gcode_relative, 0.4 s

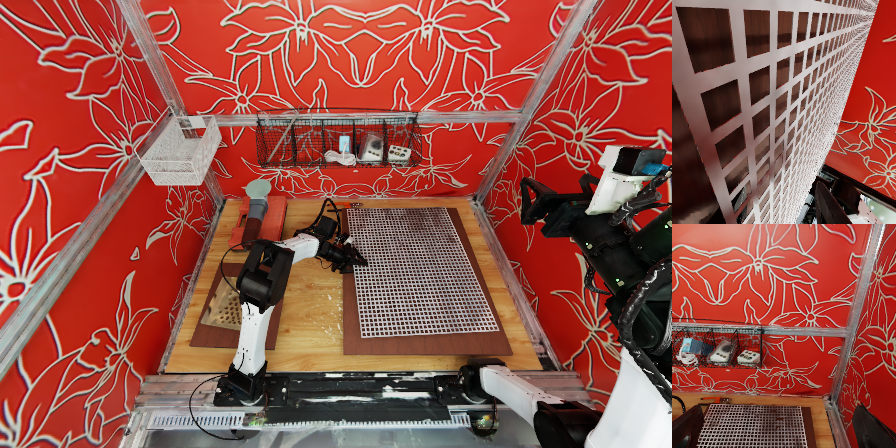R 203 -299 570, 100 1 -2, 1 -100 1, 92. L 363 -17 56, -12 -84 -54, 6 -55 84, 43. Camera -136 63 872, 65 1 -76, 0 -100 -1

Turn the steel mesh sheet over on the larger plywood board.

T1 G91 G1 X10.1 Y18.6 Z-28.1 A6.2 B3.3 C3.9 S92.2
T2 G91 G1 X2.1 Y26.9 Z-1.7 A7.6 B-0.8 C-0.8 S43.9
